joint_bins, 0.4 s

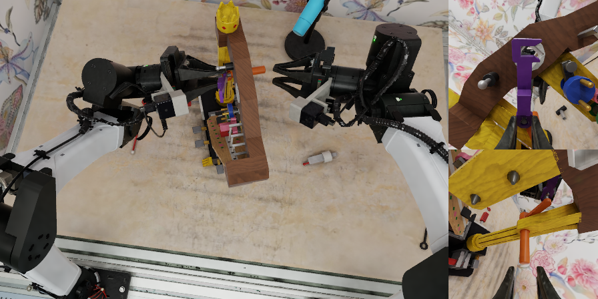R joints 10 113 90 -12 -68 -97, 448 -61 246, 14 97 -22, 45 13 89, 23. L joints -13 113 66 69 68 29, 413 45 280, 13 -98 14, -61 -19 -77, 15. Camera 159 1 764, 25 4 -97, 13 -99 -1

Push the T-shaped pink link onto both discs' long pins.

128 128 128 128 128 128 63 128 126 127 122 127 133 0
